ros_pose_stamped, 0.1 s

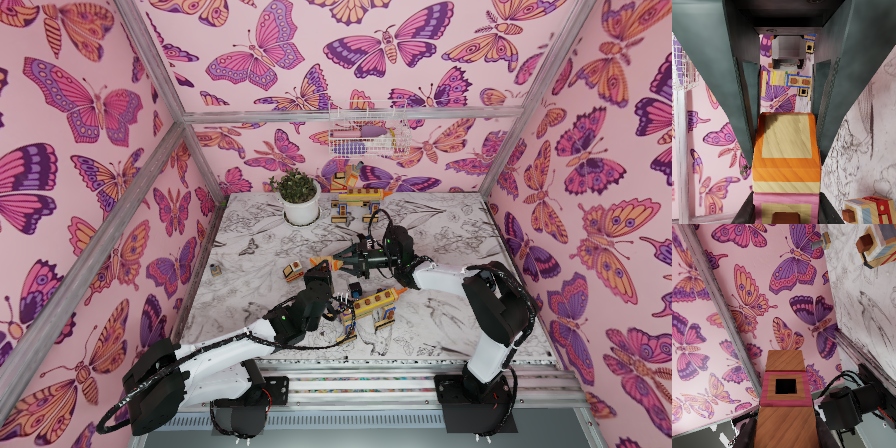R 299 62 198, -1 99 -10, -31 -10 -95, 31. L 279 95 201, 94 -21 -28, -31 -10 -95, 31. Camera -121 59 908, 62 1 -79, -1 -100 -2
right_pose: {position: {x: 0.2986, y: 0.0618, z: 0.1976}, orientation: {x: -0.734, y: 0.112, z: 0.111, w: 0.660}}
right_gripper: {position: 0.0308}
left_pose: {position: {x: 0.2792, y: 0.0950, z: 0.2005}, orientation: {x: -0.548, y: 0.583, z: -0.498, w: 0.335}}
left_gripper: {position: 0.0310}

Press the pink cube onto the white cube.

right_pose: {position: {x: 0.2986, y: 0.0618, z: 0.1978}, orientation: {x: -0.734, y: 0.110, z: 0.113, w: 0.660}}
right_gripper: {position: 0.0492}
left_pose: {position: {x: 0.2794, y: 0.0981, z: 0.1983}, orientation: {x: -0.554, y: 0.580, z: -0.485, w: 0.348}}
left_gripper: {position: 0.0000}
